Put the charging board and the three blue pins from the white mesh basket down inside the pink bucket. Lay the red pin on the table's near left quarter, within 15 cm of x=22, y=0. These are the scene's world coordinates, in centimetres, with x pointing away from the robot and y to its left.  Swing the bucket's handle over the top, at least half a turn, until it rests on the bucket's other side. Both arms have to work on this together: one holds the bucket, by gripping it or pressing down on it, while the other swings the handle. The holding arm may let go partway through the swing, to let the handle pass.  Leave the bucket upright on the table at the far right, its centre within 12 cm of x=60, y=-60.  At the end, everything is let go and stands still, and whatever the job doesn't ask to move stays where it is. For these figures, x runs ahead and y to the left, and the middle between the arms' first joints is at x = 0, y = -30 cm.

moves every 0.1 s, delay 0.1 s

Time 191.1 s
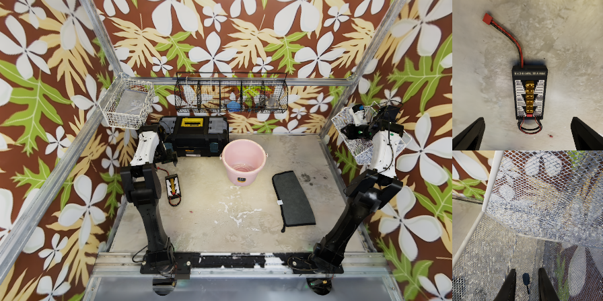C552 R643661407488568572599501515020 L427691374497600497595503531089

R500504501
R501504501
R501504501
R501504501
R501504501
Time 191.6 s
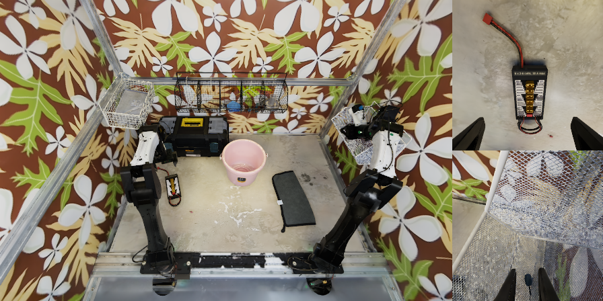C552 R642661407488568572599501516020 L427691374497600497595503531089

R501503501
R501503501
R502503501
R502503500
R502503500
R502503499
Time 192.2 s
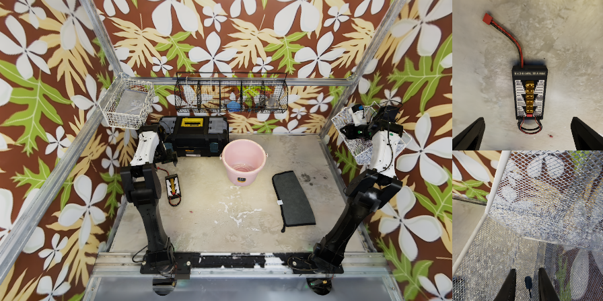C552 R642661408487567573599502516020 L427691374497600497595503531089

R502503499
R502503499
R501503499
R501503499499501500495
R501503498499501500495
R501503498499501500492
R499503498499500500493
R499503498499500501494
